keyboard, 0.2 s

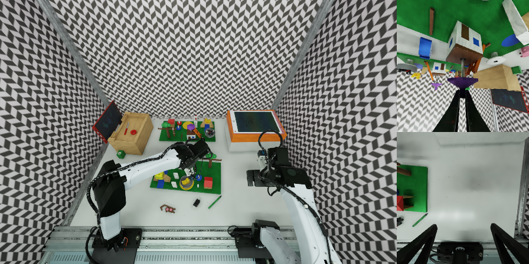R 267 640 255, 0 94 35, 100 0 0, 90. L -91 658 389, -26 76 60, -91 1 -41, 8. Camera 795, -1 77 64, 100 1 0

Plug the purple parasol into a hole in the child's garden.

R> x1 L> f1 z39
